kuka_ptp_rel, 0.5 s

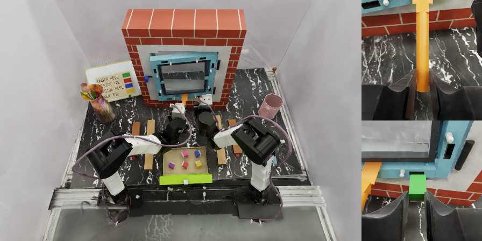R joints 41 108 44 62 40 -1, 422 -79 141, 100 3 -2, 3 -100 5, 24. L joints -50 99 45 28 -35 -18, 350 27 99, 92 -19 -35, -19 -98 4, 17. Camera -179 -1 964, 52 3 -85, -1 -100 -4

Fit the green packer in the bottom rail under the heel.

R: PTP_REL {A1 -1.33, A2 2.00, A3 3.63, A4 -1.57, A5 -1.33, A6 -0.06}
R: GRIP(0.0)
L: GRIP(0.0)
